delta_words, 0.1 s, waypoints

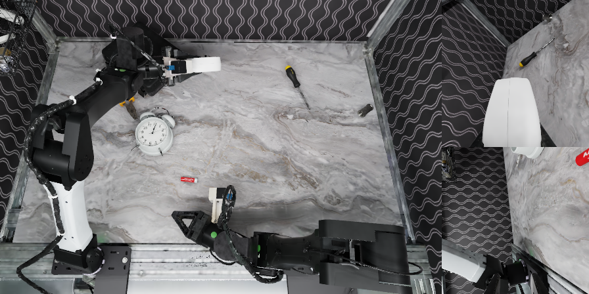R -96 739 102, -85 27 45, 24 96 -12, 31. L -62 674 514, 93 25 26, 5 63 -78, 39. Camera 852, 1 93 37, 100 -1 0

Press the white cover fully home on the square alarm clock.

R away 1 ccw 1 close 1 L left 54 up 19 away 66 tipnear 16 tipright 11 close 39
